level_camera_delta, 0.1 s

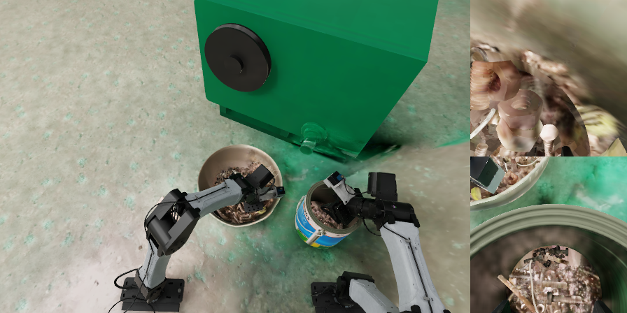R 312 787 326, -40 80 45, 77 3 64, 61. L 85 923 390, 27 94 23, 14 20 -97, 19. Camera 974, 0 84 54, 100 0 0

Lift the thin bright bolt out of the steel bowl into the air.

R500500500500500500501 L501504501500500500499
